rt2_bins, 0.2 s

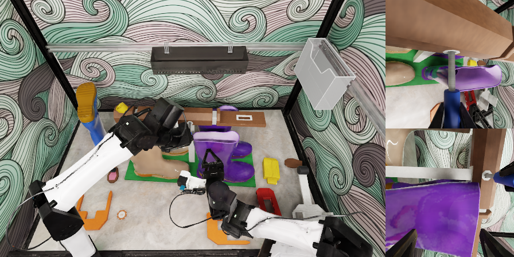R 279 -103 236, 99 12 -5, 4 3 100, 80. L 311 -33 311, 48 -48 -73, -5 -85 52, 18. Camera -127 -56 888, 64 1 -77, 0 -100 -1

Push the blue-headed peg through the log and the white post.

0 128 128 128 128 128 128 33 136 127 128 128 128 128 255
